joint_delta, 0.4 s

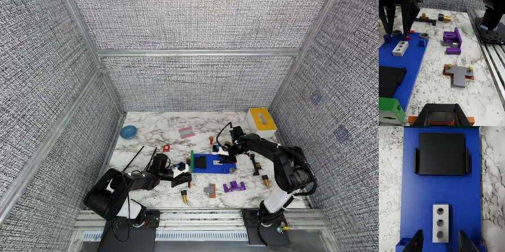R joints 17 99 61 -41 -31 -69, 295 -123 70, 1 54 -84, 100 -2 0, 39. L joints -26 82 17 26 56 29, 181 60 85, 2 -93 -36, -100 -5 8, 25. Camera -138 52 897, 64 0 -77, 0 -100 -1

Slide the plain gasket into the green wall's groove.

R500500500500500500501 L485598525618526507475
